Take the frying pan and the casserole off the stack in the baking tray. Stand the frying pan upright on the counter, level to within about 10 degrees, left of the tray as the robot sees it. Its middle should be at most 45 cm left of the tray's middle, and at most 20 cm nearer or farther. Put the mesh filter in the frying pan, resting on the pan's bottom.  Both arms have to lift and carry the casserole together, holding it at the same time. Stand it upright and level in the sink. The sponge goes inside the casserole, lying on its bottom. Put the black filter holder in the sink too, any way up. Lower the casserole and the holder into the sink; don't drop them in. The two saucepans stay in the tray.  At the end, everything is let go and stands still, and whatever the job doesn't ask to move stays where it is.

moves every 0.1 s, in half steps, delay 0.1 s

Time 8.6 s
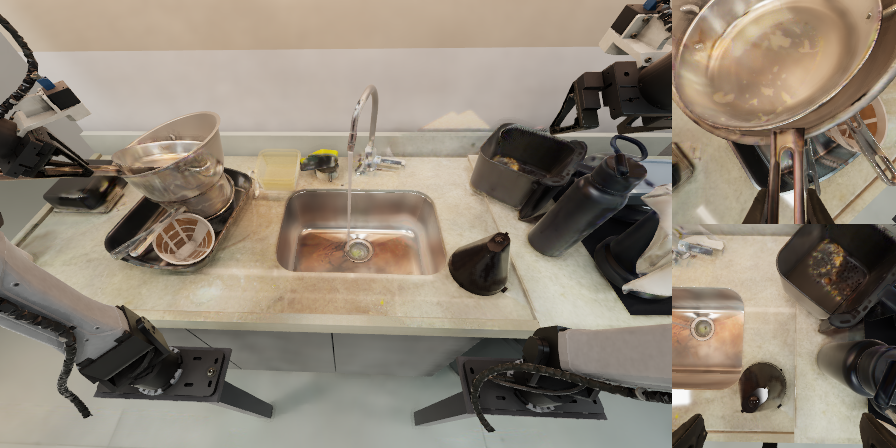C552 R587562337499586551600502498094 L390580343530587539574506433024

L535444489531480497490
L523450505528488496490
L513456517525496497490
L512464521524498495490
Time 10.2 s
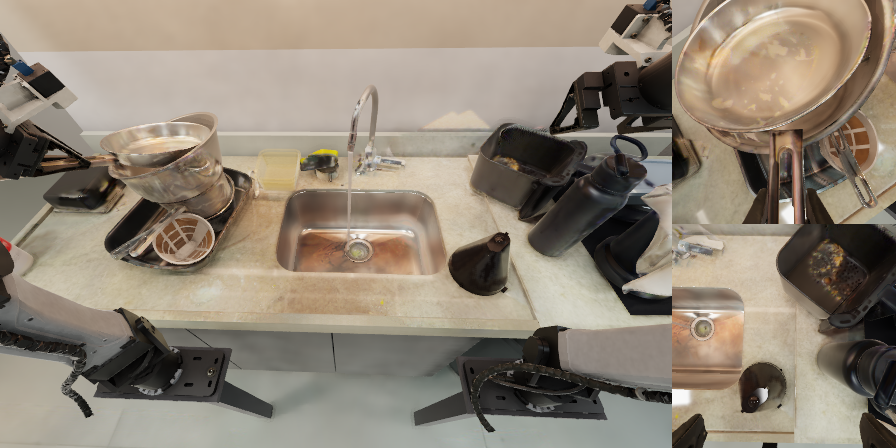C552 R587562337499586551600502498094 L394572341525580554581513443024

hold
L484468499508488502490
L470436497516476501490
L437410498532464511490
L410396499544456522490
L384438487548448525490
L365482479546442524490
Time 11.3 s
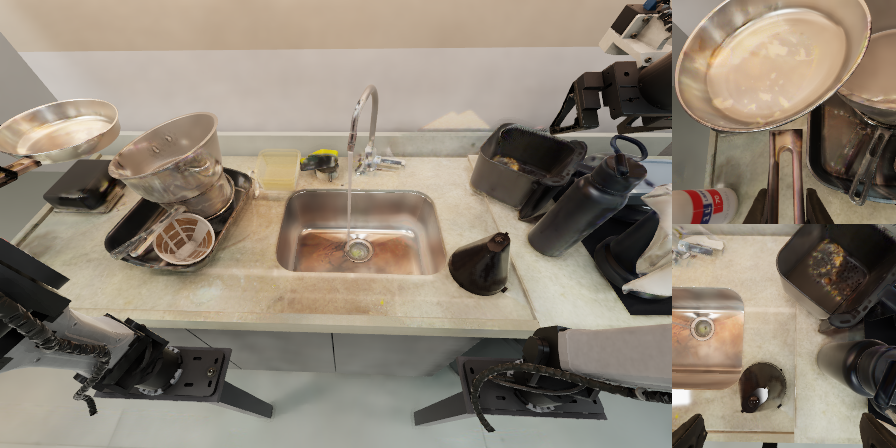C552 R587562337499586551600502498094 L364576331484561577596527499024

L394584460523474527490
L414590465517484526490
L434592473512494519490
L447600478507498514490
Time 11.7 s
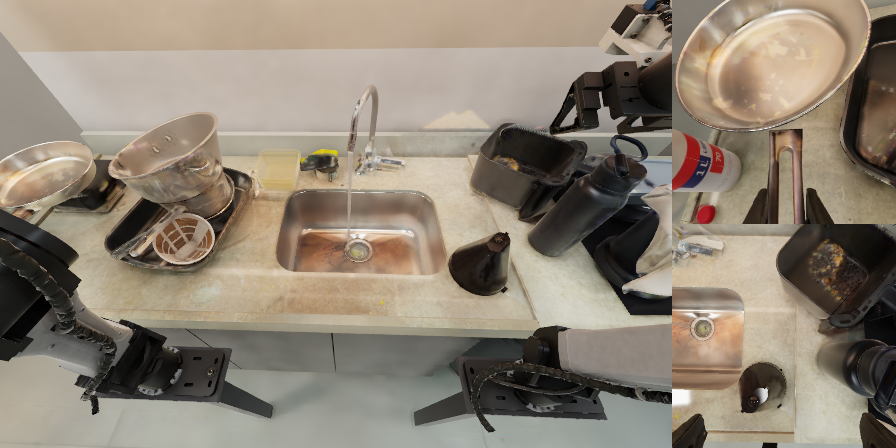C552 R587562337499586551600502498094 L354597323473557578596526514024

L467592483503500507490
L481582484502500502490
L483544492503500507490
L482514498504502511490
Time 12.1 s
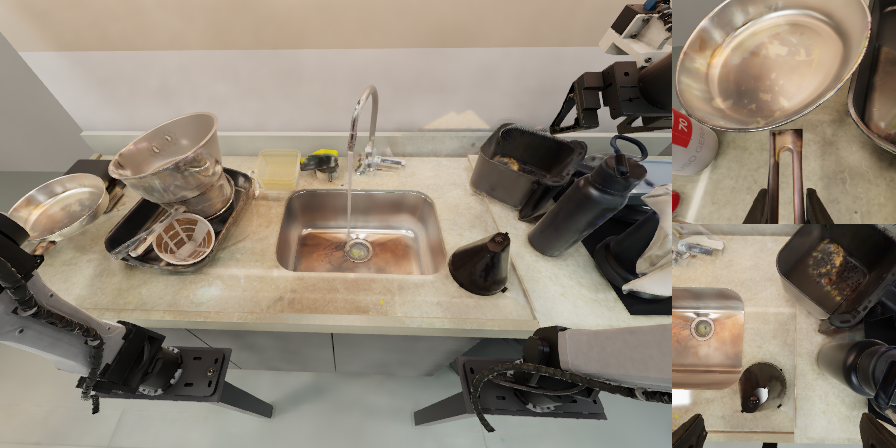C552 R587562337499586551600502498094 L353612319476560576597519515024

L481492504505502513490
L481488504505502513490
L483492502504502511490
L485494501502500509490
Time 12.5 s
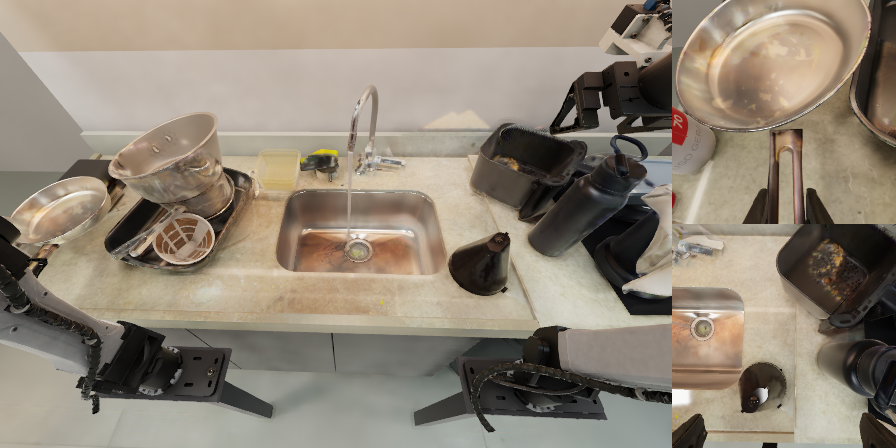C552 R587562337499586551600502498094 L352613319475559577597521515024

L487496501502500509490
L492498500
L496500499
hold
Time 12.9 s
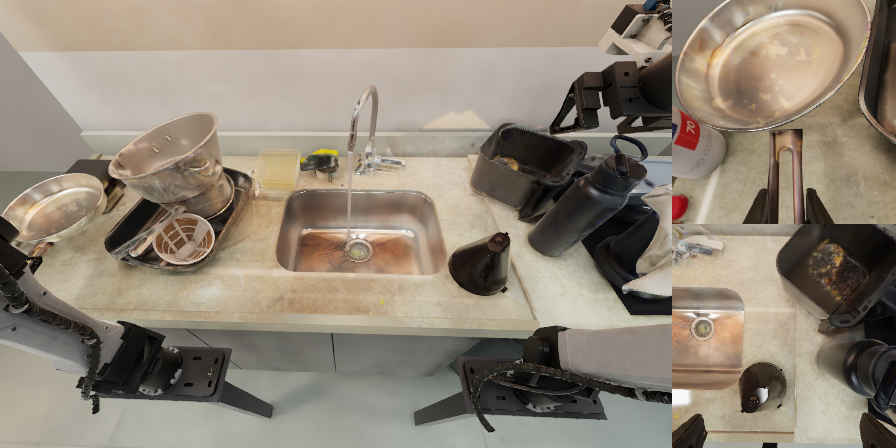C552 R587562337499586551600502498094 L350612320473556578596525515024

L502506498
L504506499
L504504499
hold
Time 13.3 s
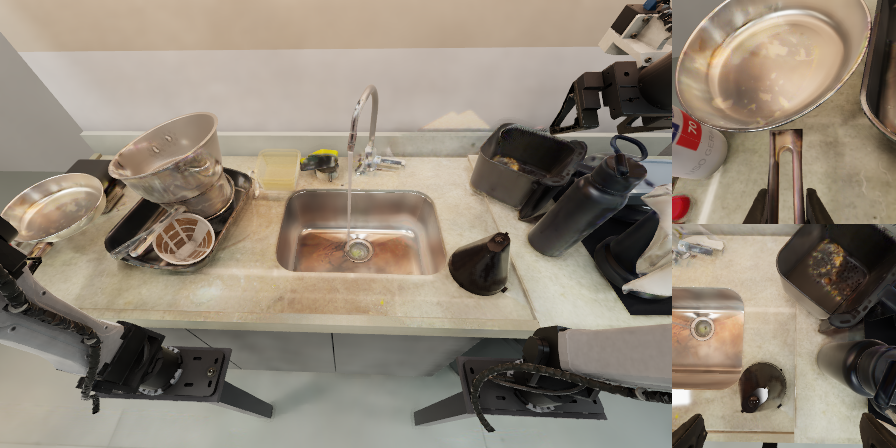C552 R587562337499586551600502498094 L350613320473556578596525515024

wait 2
L492516488
L485534476500504500490
L483552476
L484558480500502502490
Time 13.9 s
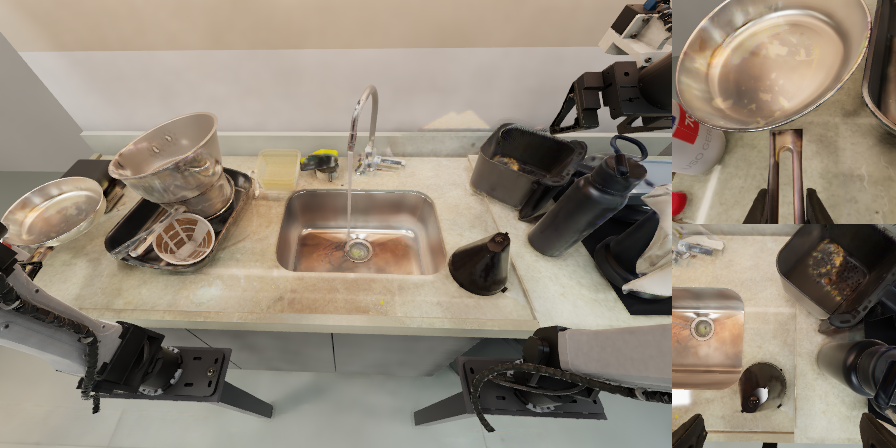C552 R587562337499586551600502498094 L349616317474557578596524515024

L491552494
L498550502503502505490
L508552502502502498490
L514554503502502492490
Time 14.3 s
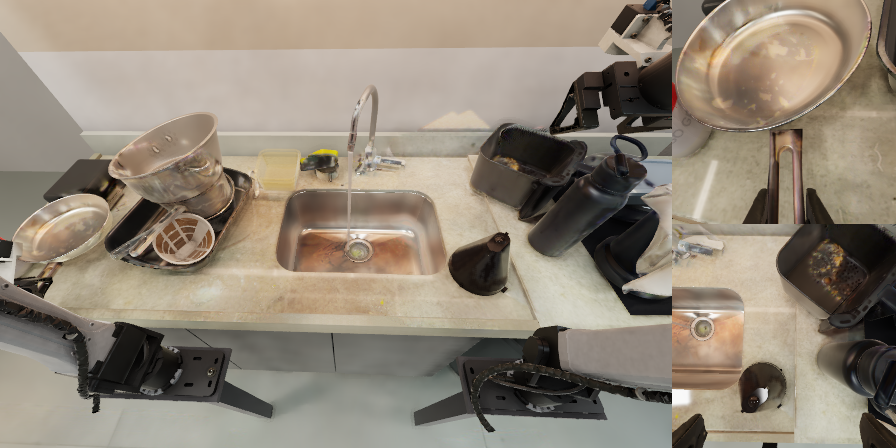C552 R587562337499586551600502498094 L348626315474558577596523515024

L514536503501502494490
L514528501499502494490
R502500498500506502500 L515522499495500493490
R502502498499510504500 L515522499496500491490
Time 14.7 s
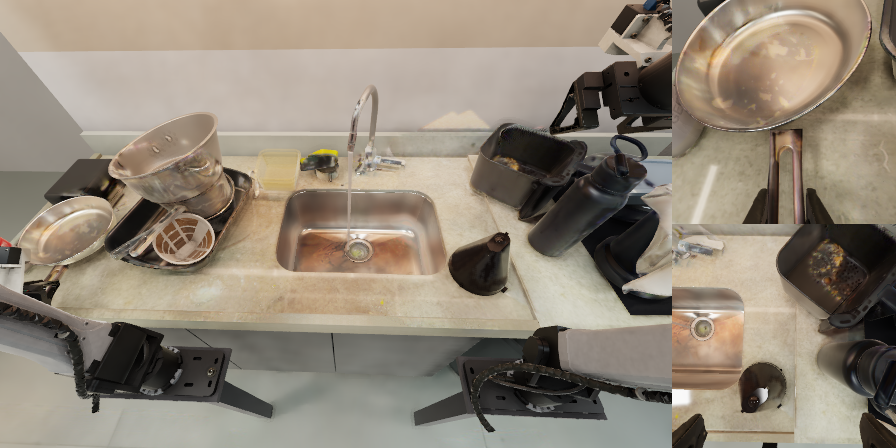C552 R587562337499586551600502498094 L348629316474555579596524515024

R482504496498518510500 L535526499496504483523
R460508495497522516500 L553532499495508474523
R411514493495520523500 L562514481494506470520
R375518491494518529500 L564508451483496464500
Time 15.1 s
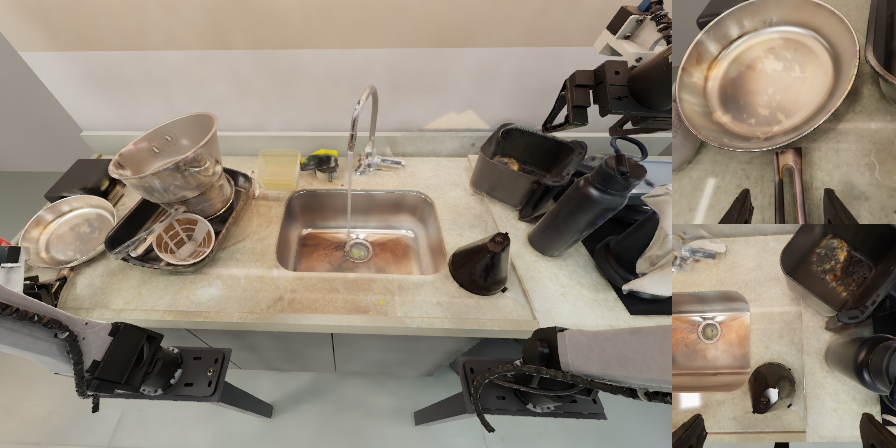C552 R581563337497587549599508493094 L351627318480549585597522510045

R347518489494516536500 L559494429470482450500
R341516490494516538500 L554482420460472440500
R338516491492518537500 L566464451444472428500
R336516493491518539500 L579456474432474418500
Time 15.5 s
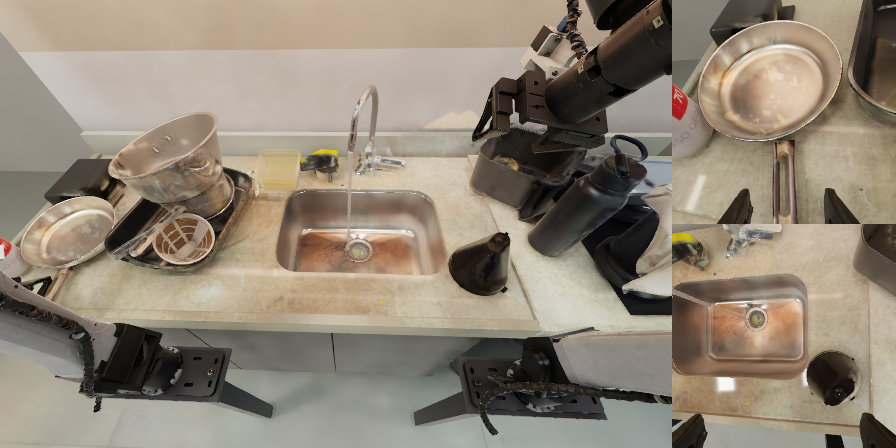C552 R552566334480587545597525495094 L352614311477554581597515517045

R333522496489518539500 L589440497423474411500
R333526498488516538500 L593434498418472406500
R329526503486514538500 L591440497416468408500
R326522507486512538500 L585444496415468414500
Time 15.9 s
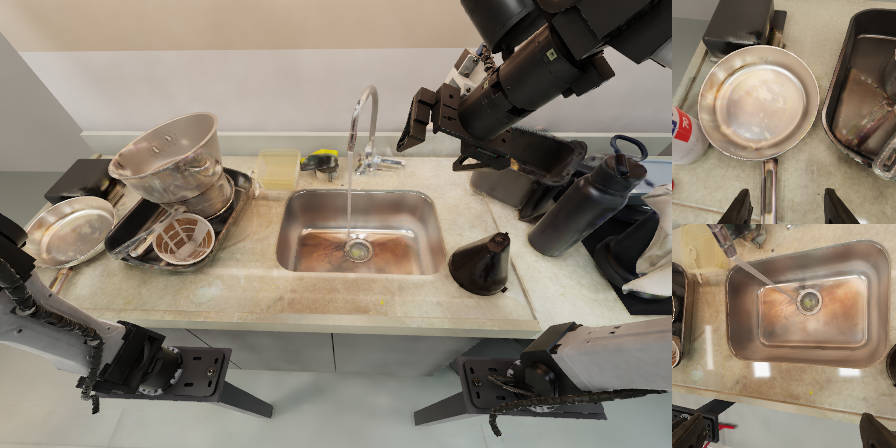C552 R527569331466586539592539494094 L355594320488569571599499517045

R327520515486510538500 L576472500417468420500
R325514523486508538500 L563492502420468427500
R327502540486508538482 L568510509427468439500
R329494552486506538482 L569514519433468450500
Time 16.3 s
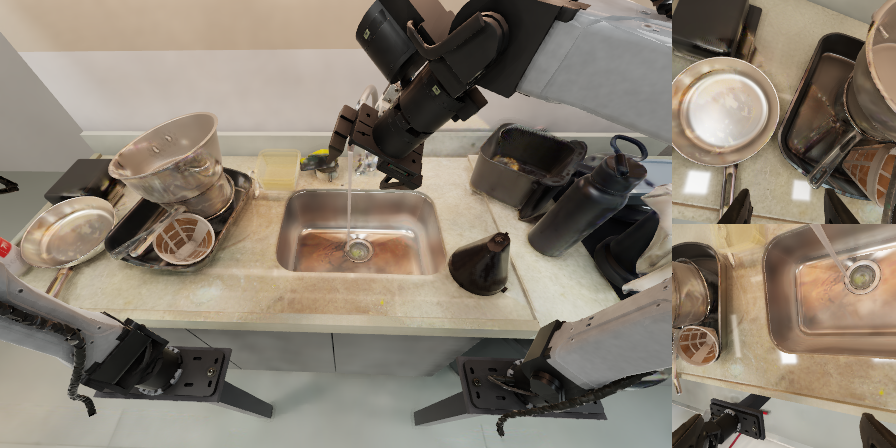C552 R500576332456584531586550487090 L360579334505581558594477523045

R336494564486506536477 L586528537436474457500
R343500570484504533486 L590536557436478463500
R353500572487504530481 L583550561439484470495
R361500572490502528487 L572556557439488478495
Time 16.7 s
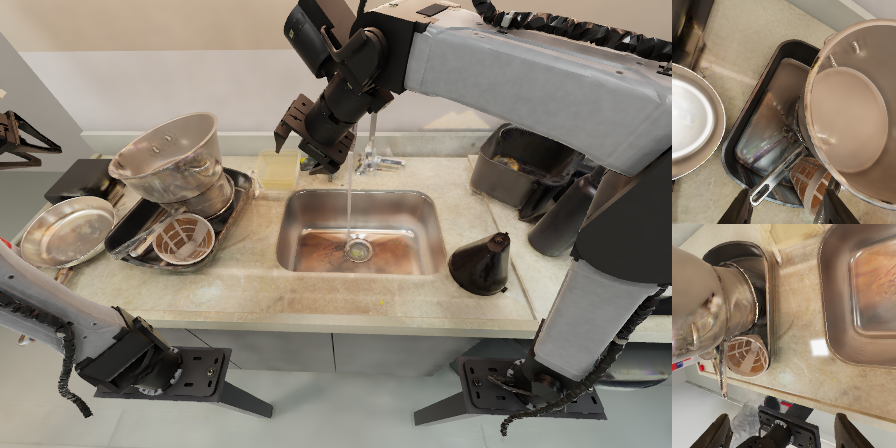C552 R472577345443578527575563480058 L376575355524584549588460527044

R392496554495500523489 L543556528445488488500
R418494537498500518495 L521552505449488497500
R456494513498498510500 L502548472452488502500
R475494501499498506500 L489544455456488507500
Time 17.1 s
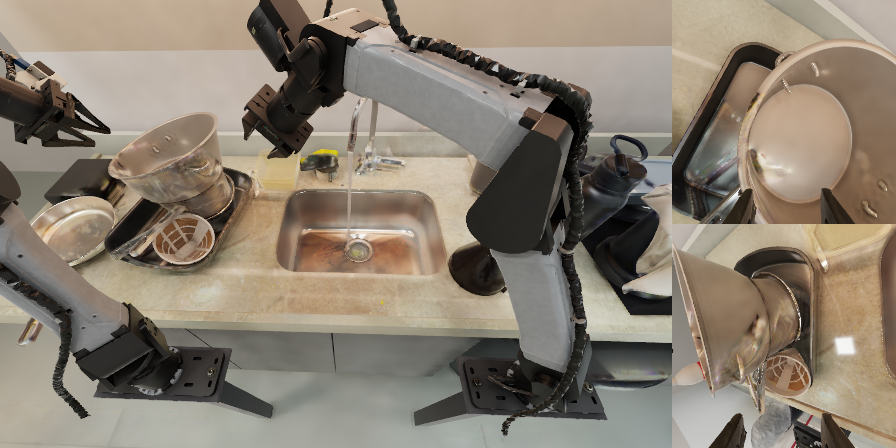C552 R457577354435571527568570479047 L385577367531584544584454528041

R489502494 L487544446455490509500
R492506492 L487546446457492509500
R492506492 L485546446457492509500
R493506492 L483546445457492511500
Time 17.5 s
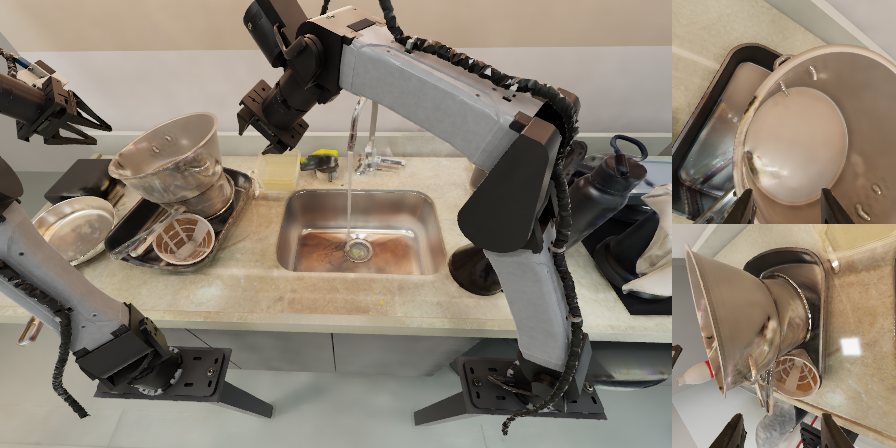C552 R457576354435571527567571478047 L385577367532585543583454530041

R493506494 L485544448461492512500
R495510497 L484534451467494511500
R498508500 L487526458473496510500
R500504500 L489520467479498510500
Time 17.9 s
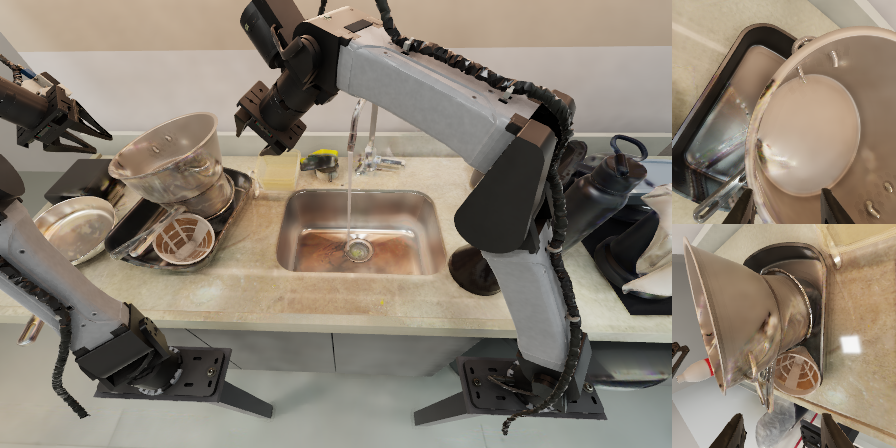C552 R456576353434571526568570479047 L384580364530588536583457536041

L489516477483498511500
L489512485490500508500
L492508492494500507500
L494506499
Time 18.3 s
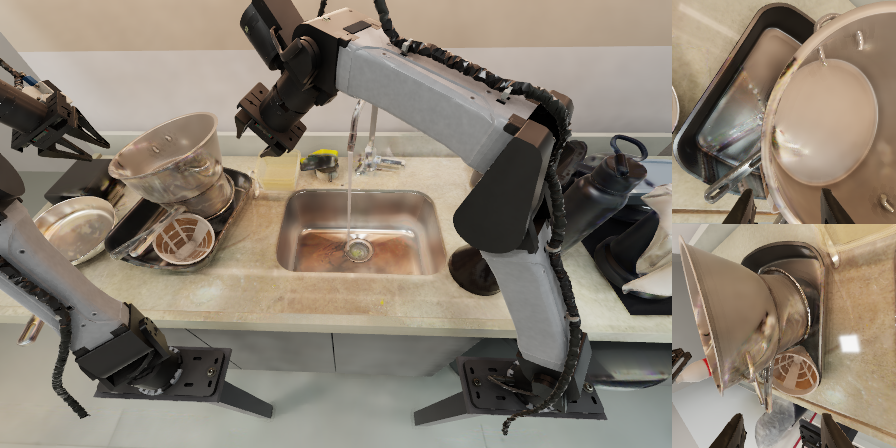C552 R456577353435571526568570478047 L383582360527592529584463540041

L498504502
hold
hold
hold
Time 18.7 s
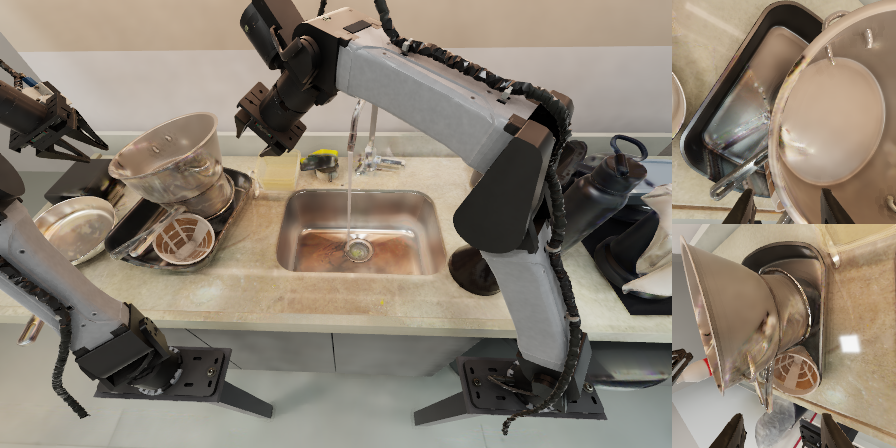C552 R456577353435571526568570478047 L382582360526592528584464540041

hold
hold
hold
hold
hold
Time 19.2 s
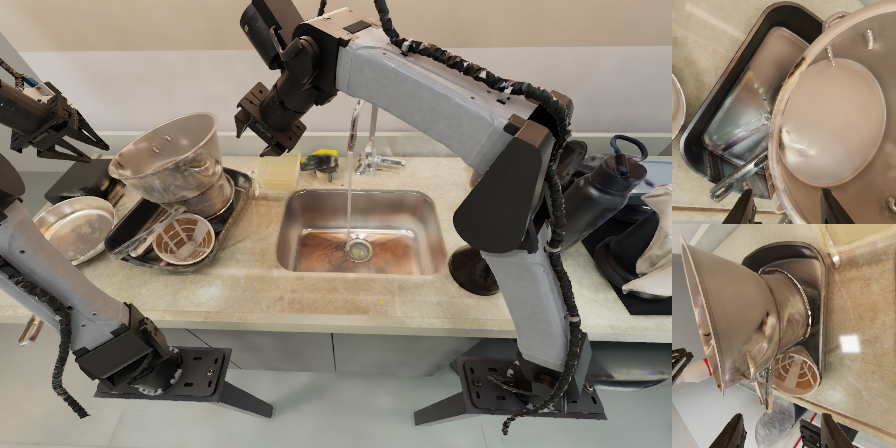C552 R456577353435571526568570478047 L382583360526592528584464540041

hold
L471496500514508511500
L441492499528518522500
L426512465540522533510
L417522431549522539510
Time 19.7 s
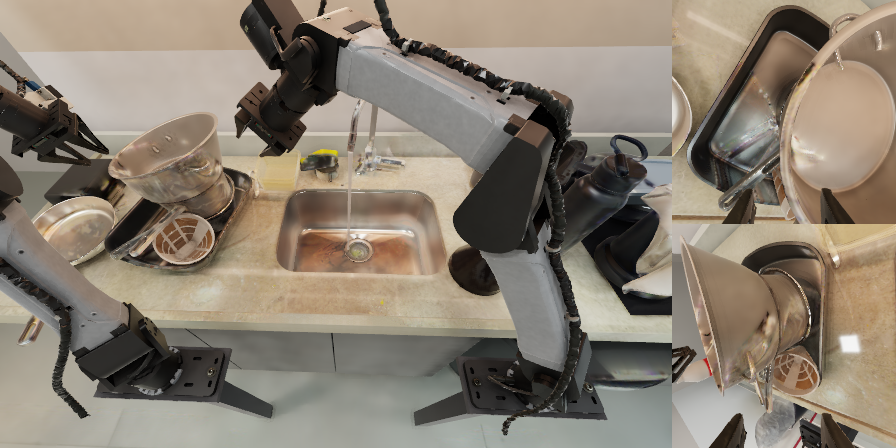C552 R456577353435571526568570478047 L377587359524592532588466534045

L421528405557522549511
L415522412567526560506
L414532418571528569500
L411540419574532574500
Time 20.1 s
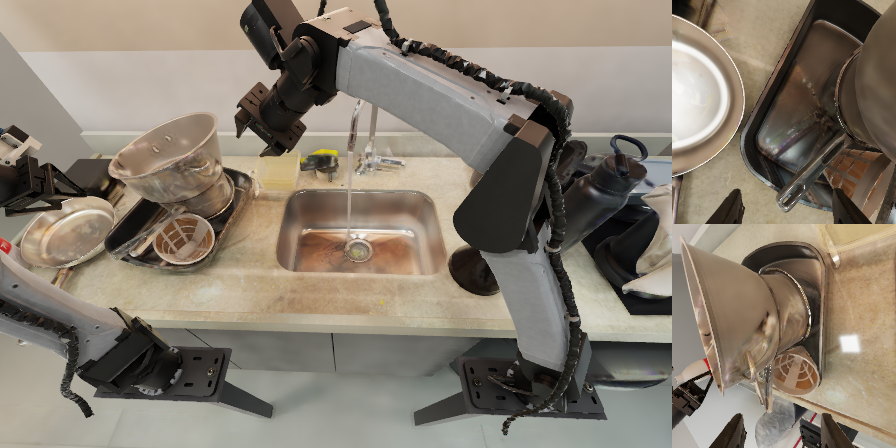C552 R456577353435571526568570478047 L368599337511585551593474524055

L415548414572530575500
L415550410569528577500
L422552409561520569500
L428558408553512559500
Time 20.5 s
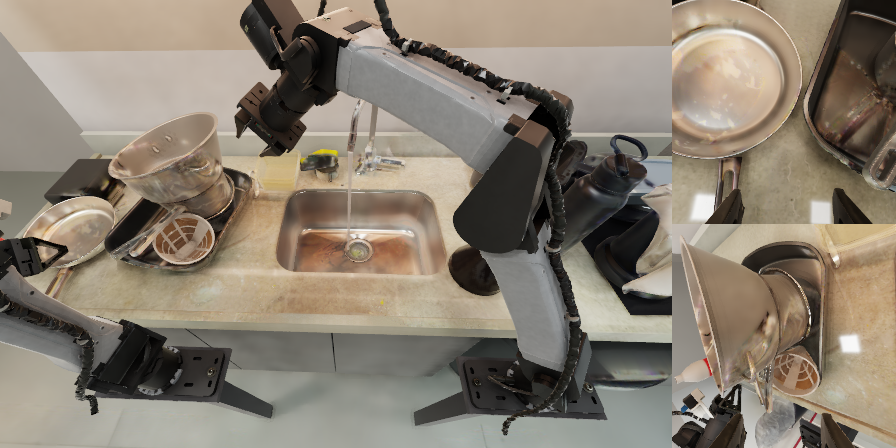C552 R456577353435571526568570478047 L357614318494568573598491517055

L442550428540508542500
L457534445530504531500
L470502477521506527500
L482484496516506522500
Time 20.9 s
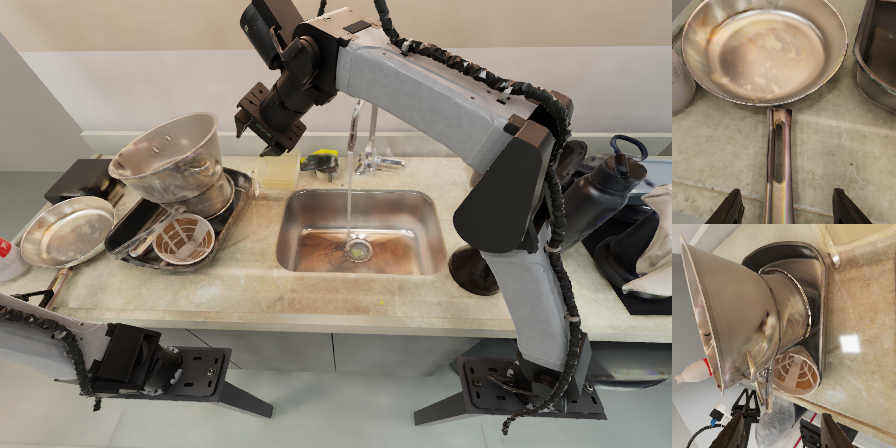C552 R456577353435571526568570478047 L350625306486556582599499517055

L489478504511506517500
L491480502508504510500
L494482501507502506500
L494484501507500504500
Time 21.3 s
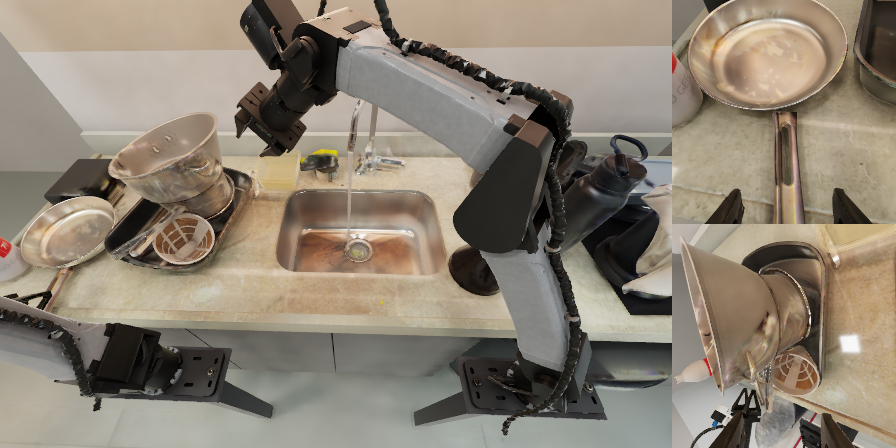C552 R456577353435571526568570478047 L350624307486553584599504514055

L494486501505500503500
L494488499
L494492499
L496494499
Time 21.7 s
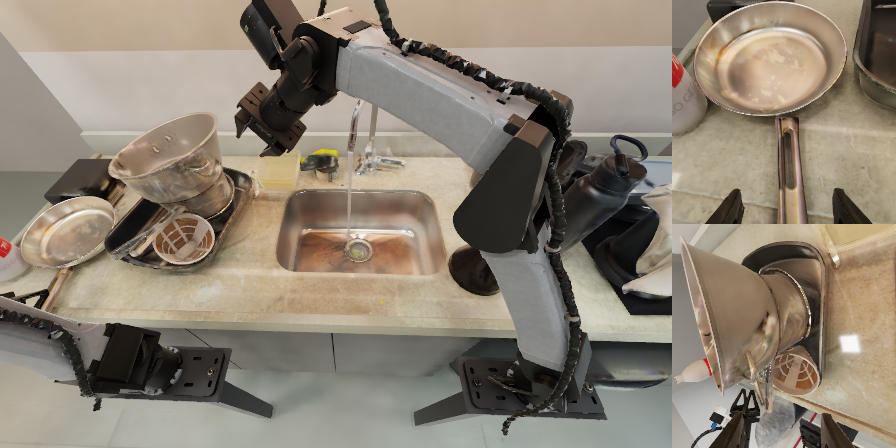C552 R456577353435571526568570478047 L349622307485551585599506514055

hold
hold
hold
hold
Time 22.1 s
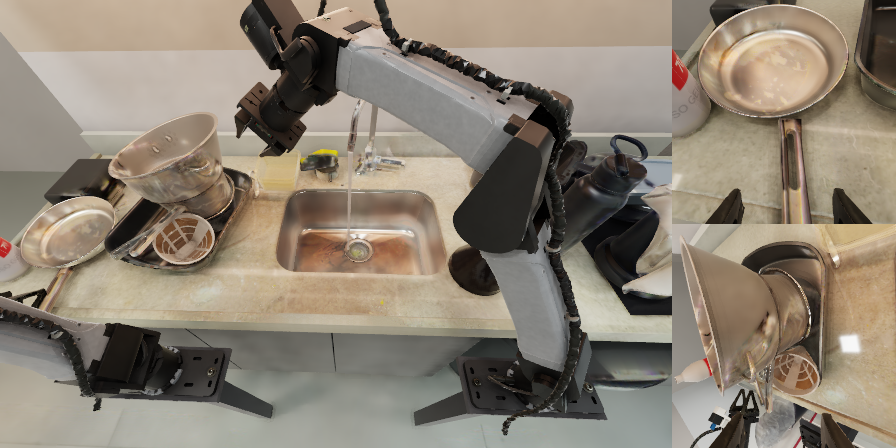C552 R456577353435571526568570478047 L349622307485550585599506515055

hold
L485522511498492498500
L469544522498484498500
L475562531499484494496
L489574539498488489500
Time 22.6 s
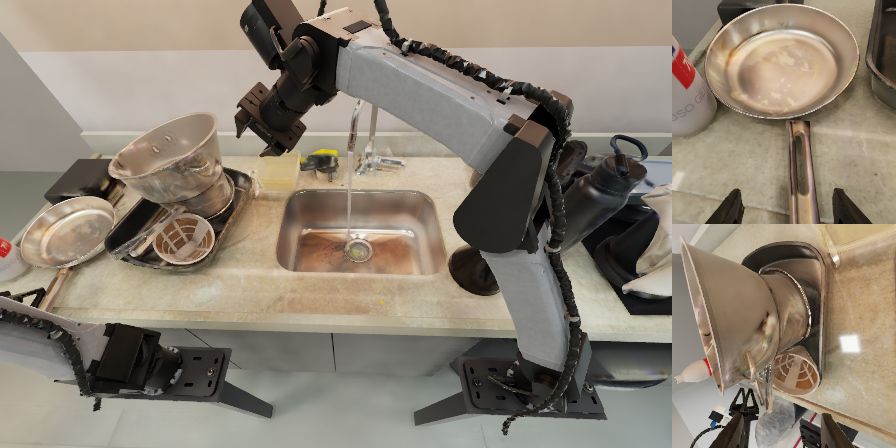C552 R456577353435571526568570478047 L347624309482550585598505518055

L500570537496492491500
L507562534495496493500
L504544521495496495500
L498528510494496499500
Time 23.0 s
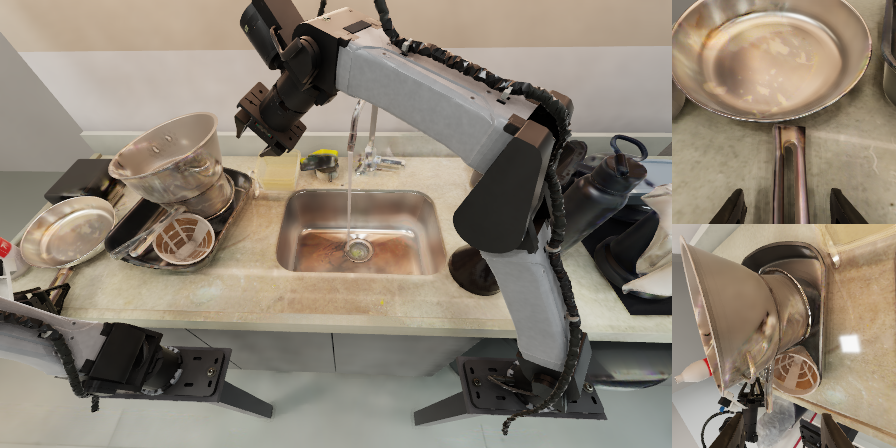C552 R456577353435571526568570478047 L348633315484550585598499519052

L498520502494496499460
L502520500494496499460
L513526497492498492466
L522532495488498489474
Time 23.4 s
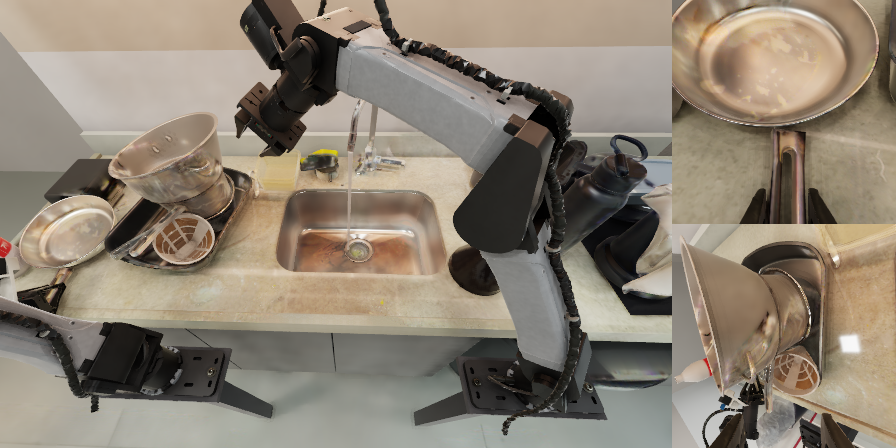C552 R456577353435571526568570478047 L347633316484550585598498519026

L521524486482498488474
L523516480476498487474
L520508476472498488490
L516502473468498489490
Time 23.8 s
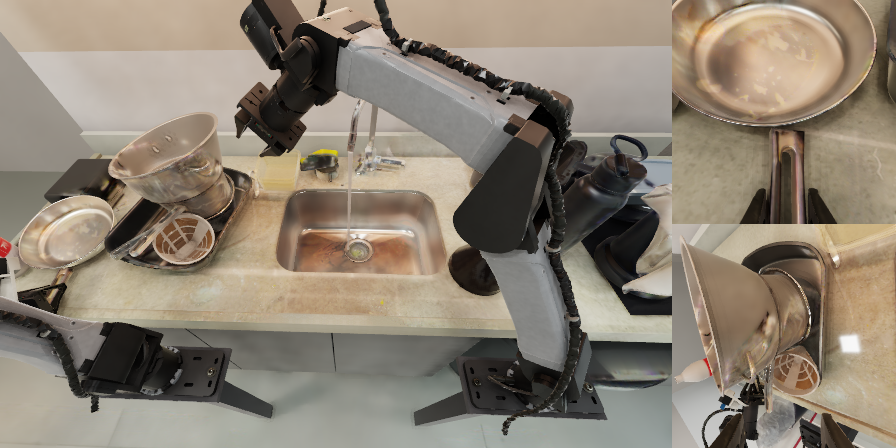C552 R456577353435571526568570478047 L348633315485553583598497520026

L508496475471498494490
L502492480474498496490
L501496486480500500490
L499500487485500501490
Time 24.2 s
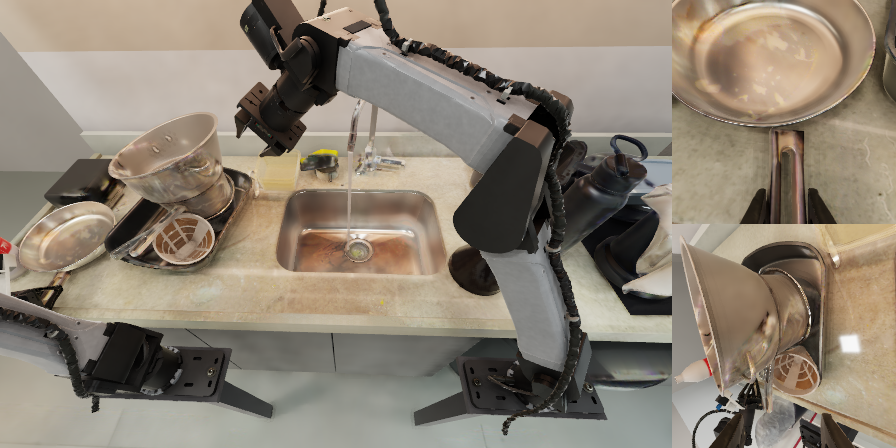C552 R456577353435571526568570478047 L349631313486561578598495520026

L498502489489500502490
L498502489489500504490
L500502492489500504490
L500502492489500504490
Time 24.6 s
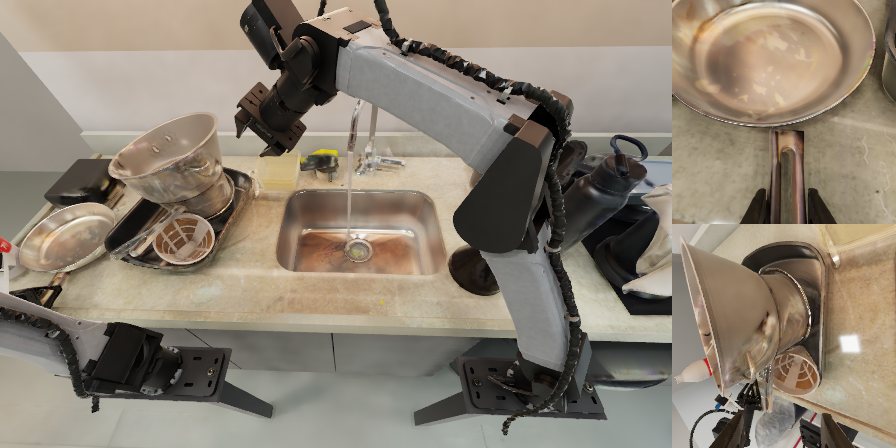C552 R456577353435571526568570478047 L349631313487562578598495520026

L498502491491500504490
L495504493493500505490
L495504495495500505490
L497504497495502503490
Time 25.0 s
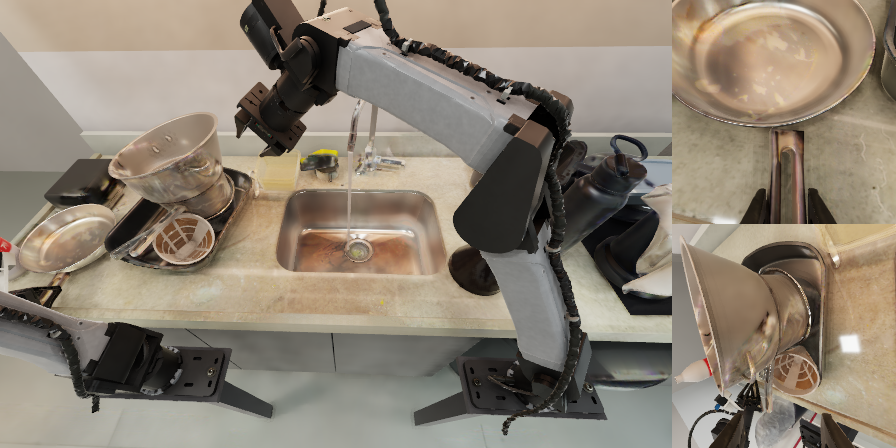C552 R456577353435571526568570478047 L349631313487563577598495521026

L497504497
L495504497
L497504497
L497504497
L497506497
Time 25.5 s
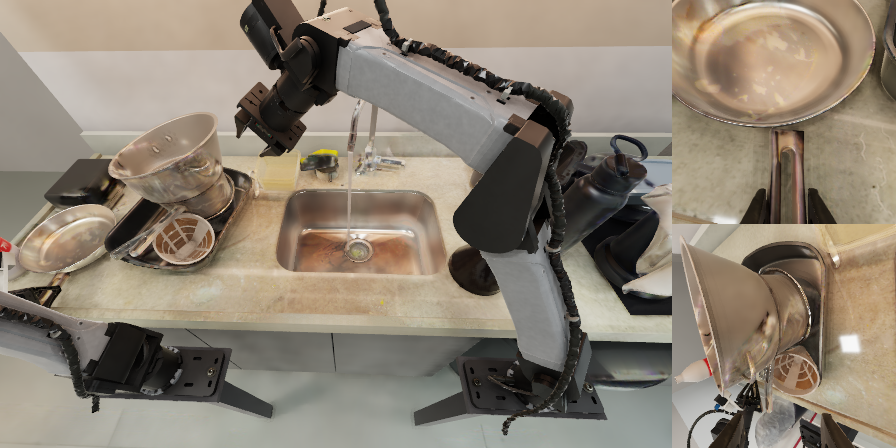C552 R456577353435571526568570478047 L349631313487563576598496520026

L498508500
L515510499497502495523
L531514499497504487523
L538488486496498479520
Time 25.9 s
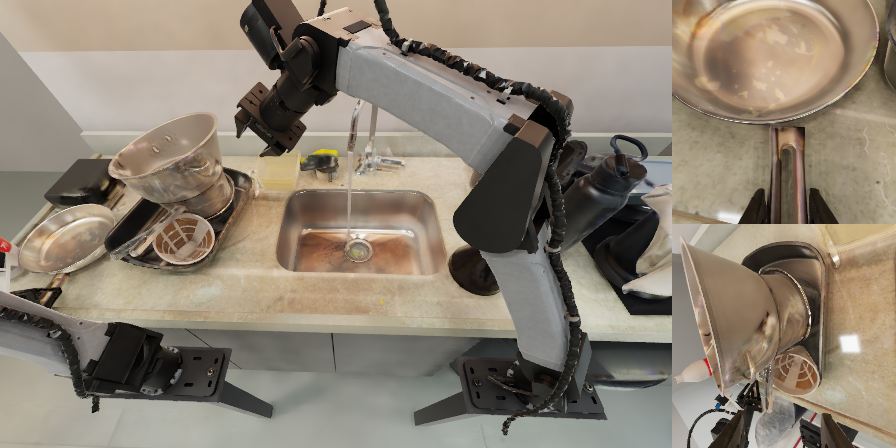C552 R456577353435571526568570478047 L349633311486568572598500519047

L547452484505492468500
L551414484497482456500
L550390486491472447500
L565368520479472438500
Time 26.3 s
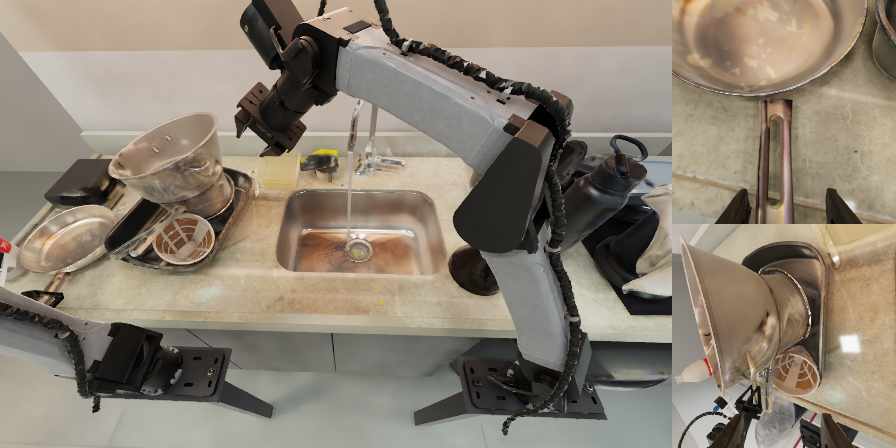C552 R456577353435571526568570478047 L352625306489576564597495523047

L581358549469474428500
L586354584465476427500
L582356594464472431500
L584382604467468435500
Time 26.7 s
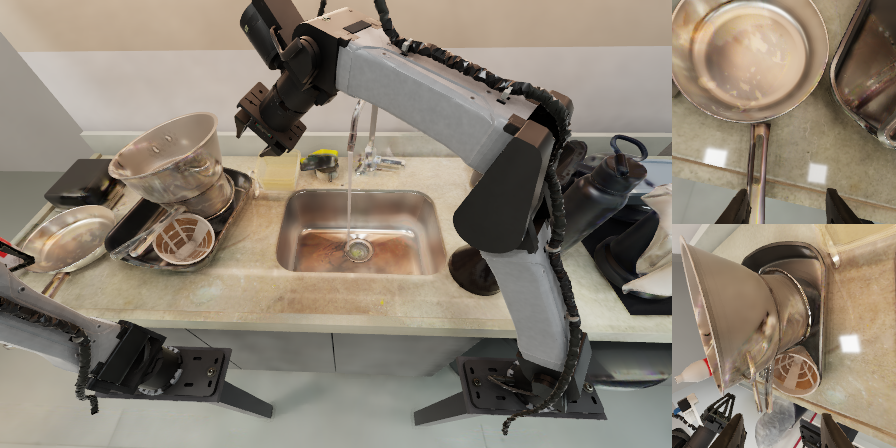C552 R456577353435571526568570478047 L355603316498587549596487526047

L584410613471466438500
L600450622474468439496
L609468626478470444500
L611482629482476451494
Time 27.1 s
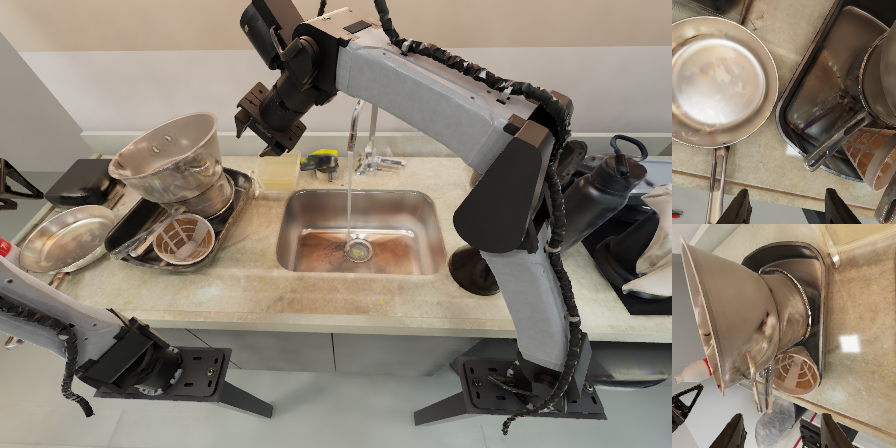C552 R456577353435571526568570478047 L364587336509593535592479532045

L603484629485480456500
L577490605490482463500
L560496579495484468500
L542500540496482472500
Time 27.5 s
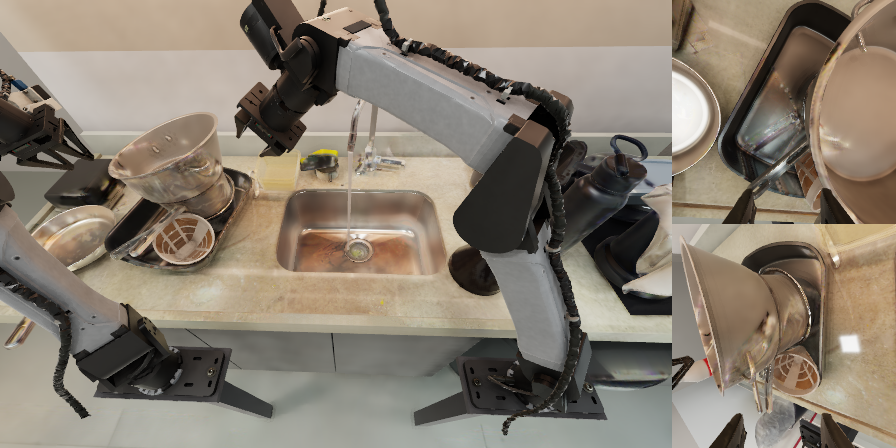C552 R456577353435571526568570478047 L377584357518594528591473532041

L529500519497482475500
L522498511499484477500
L522500511501486478500
L522502511501488478500
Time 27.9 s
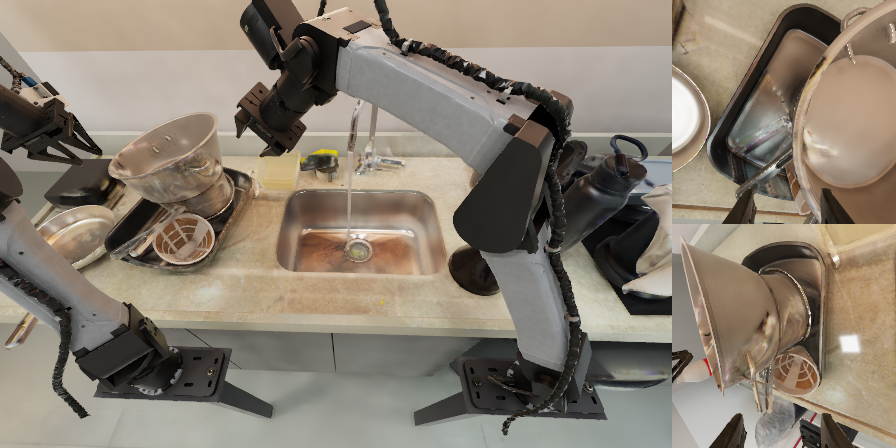C552 R456577353435571526568570478047 L378584359518595527590473535041

L522502511501488478500
L520502513503490478500
L518498512504494482500
L516494510505496487500
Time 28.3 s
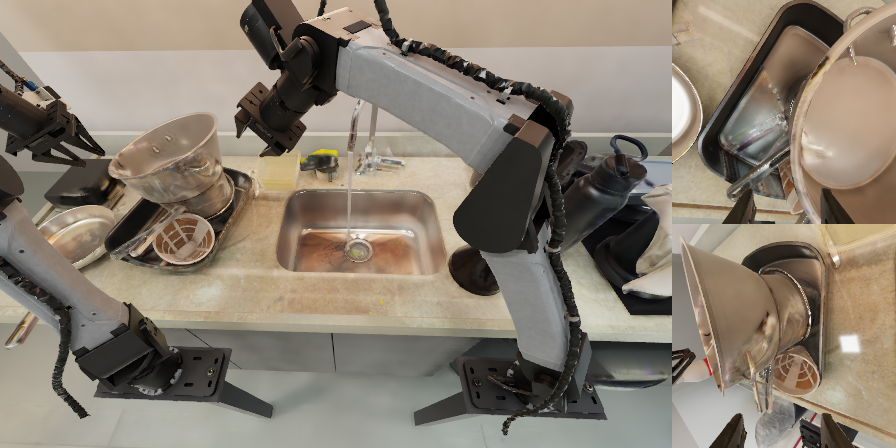C552 R456577353435571526568570478047 L380585360523594526586468540041

L511492506504498493500
L507494504
L502498502
hold
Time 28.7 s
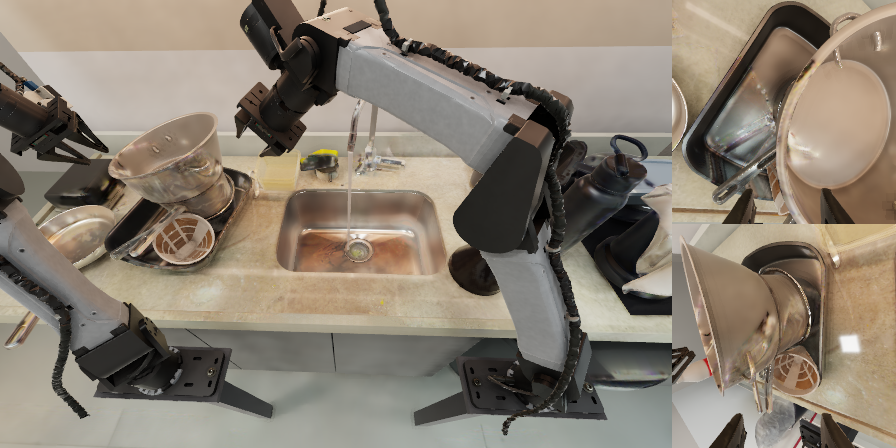C552 R456577353435571526568570478047 L381584360526592528584464541041

hold
hold
L499524514502500502500
L500546529
L506566530
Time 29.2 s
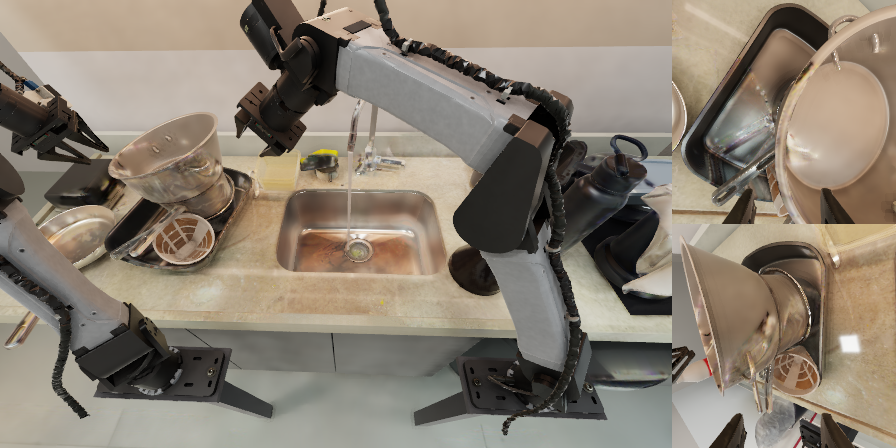C552 R456577353435571526568570478047 L381585361526592528584464540041

L512572529500500502500
L516568520498500500500
L518558512496500501500
L511538506
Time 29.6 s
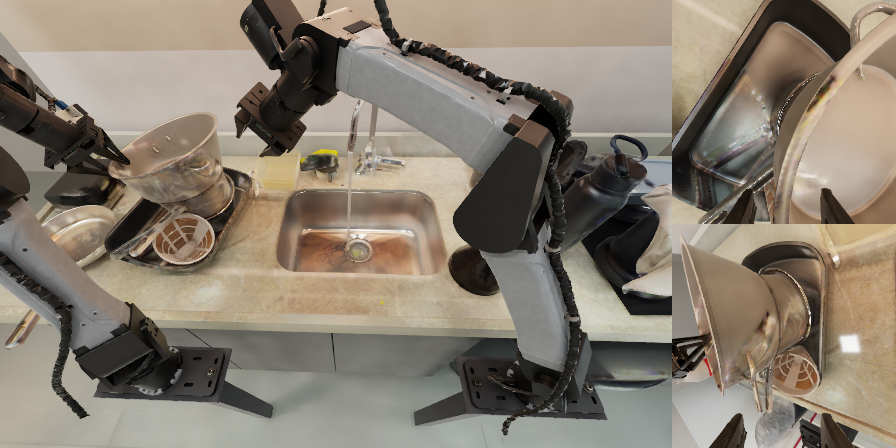C552 R456577353435571526568570478047 L384595364528592526583463541041

L503522505
L498510502501500504460
L496508499499500504460
L493510496499498506481
